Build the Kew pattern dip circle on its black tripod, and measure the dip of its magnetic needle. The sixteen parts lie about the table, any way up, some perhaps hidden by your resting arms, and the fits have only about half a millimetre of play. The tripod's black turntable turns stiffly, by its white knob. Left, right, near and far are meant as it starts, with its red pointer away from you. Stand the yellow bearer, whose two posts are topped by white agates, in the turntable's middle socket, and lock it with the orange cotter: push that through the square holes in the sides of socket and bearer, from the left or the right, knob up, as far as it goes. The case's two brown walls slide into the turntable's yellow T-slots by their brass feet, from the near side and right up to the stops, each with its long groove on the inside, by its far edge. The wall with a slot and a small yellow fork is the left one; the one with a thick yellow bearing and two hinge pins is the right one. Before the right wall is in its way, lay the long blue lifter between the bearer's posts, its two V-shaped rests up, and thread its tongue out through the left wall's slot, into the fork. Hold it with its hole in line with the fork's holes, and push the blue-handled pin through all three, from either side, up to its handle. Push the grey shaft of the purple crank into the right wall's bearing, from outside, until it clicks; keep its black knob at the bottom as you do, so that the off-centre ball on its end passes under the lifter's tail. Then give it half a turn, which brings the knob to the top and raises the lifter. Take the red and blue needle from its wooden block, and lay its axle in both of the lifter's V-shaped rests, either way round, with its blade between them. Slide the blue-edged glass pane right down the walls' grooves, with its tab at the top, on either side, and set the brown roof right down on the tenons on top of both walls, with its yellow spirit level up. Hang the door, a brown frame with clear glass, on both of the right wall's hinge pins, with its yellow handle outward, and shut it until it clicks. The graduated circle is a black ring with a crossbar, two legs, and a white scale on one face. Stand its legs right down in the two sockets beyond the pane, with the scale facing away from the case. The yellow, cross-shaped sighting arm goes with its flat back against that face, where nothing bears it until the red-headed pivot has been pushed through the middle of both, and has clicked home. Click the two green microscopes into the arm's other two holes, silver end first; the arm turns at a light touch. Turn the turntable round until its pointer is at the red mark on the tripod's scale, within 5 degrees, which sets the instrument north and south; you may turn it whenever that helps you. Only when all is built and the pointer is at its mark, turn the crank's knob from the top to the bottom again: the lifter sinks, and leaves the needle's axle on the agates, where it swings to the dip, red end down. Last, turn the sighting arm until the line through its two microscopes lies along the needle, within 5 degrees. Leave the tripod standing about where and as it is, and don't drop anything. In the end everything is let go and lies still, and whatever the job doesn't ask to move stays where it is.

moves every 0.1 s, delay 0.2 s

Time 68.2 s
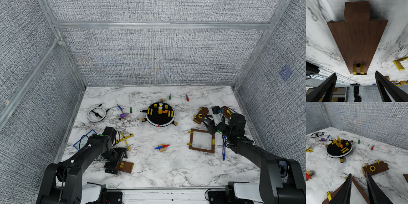C551 R568689374448538577583500556031 L462715315537592486525504597085

L501508503
L501506502
L501504501
L500503500
L499503499
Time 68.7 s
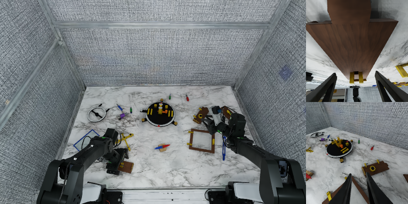C551 R568689374448538577583500556031 L463718316538592489525502597085

L499503499
L499503499
L499502499
hold
hold
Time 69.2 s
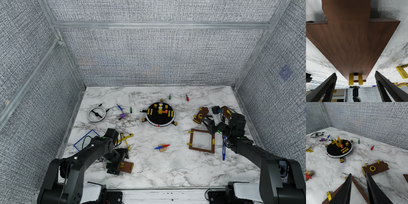C551 R568689374448538577583500556031 L463719316537592488524503597085

hold
L500500500499500500460
L500500500499500500460
L500500500499500500471
L500499500500500500487
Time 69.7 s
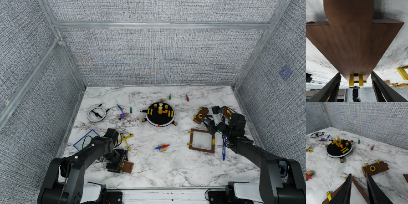C551 R568689374448538577583500556031 L463719315537592487524503597060

L500499500500500500487
L500499500500500500487
L501493503501500500490
L501486507503500500490
L501483505502500500490
L500481502501499500490
L500478498
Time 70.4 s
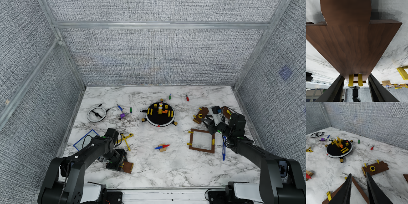C551 R568689374448538577583500556031 L463718316537592487524504597052

L500475495499500500490
L503465500502505496490
L506456505506510492490
L513460520513523487490
L519468532519534483490
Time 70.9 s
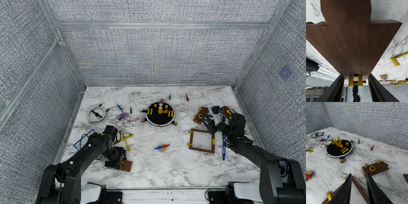C551 R568688374448538577583500556031 L463710316537592487525504597052

L523477538523543480490
L524481541526547478490
L525481543530548477490
L526479545534549476490
L526479546538548475490
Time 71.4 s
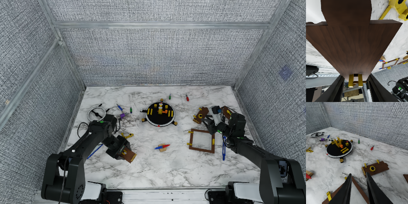C551 R568688374448538577583500556031 L467702326548587486559480578052

L525479546539547474490
L524479546541545474490
L525479546543544474490
L525479546545543474490
L524479546547541474490
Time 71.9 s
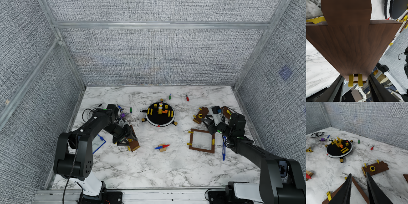C551 R568688374448538577583500556031 L473699341561578486579443525052

L523479546548539473490
L523479545550538473490
L523479544551537473490
L523479544552535473490
L522479543553533473490
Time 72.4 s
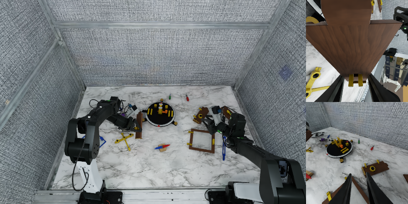C551 R568688374448538577583500556031 L478698356573567488558429460052

L521480542554531472490
L519481539552527474490
L517482537549524475490
L515482532544520477490
L513481530540517479490
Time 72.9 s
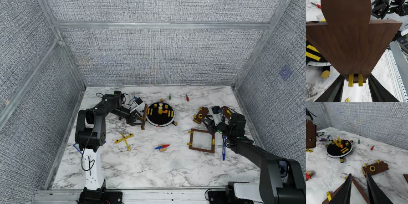C551 R568688374448538577583500556031 L484699373584553491515460410052

L511482524534513481490
L509483521529511482490
L508487520523509485490
L507491520519507487490
L505495516513504489490
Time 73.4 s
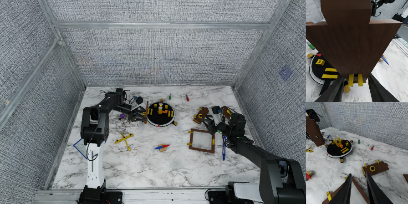C551 R568688374448538577583500556031 L487699382589544493497491400052

L504498512508502491490
L504500507504502492490
L505502505502501493490
L505498504502501493490
L504493503503501493490
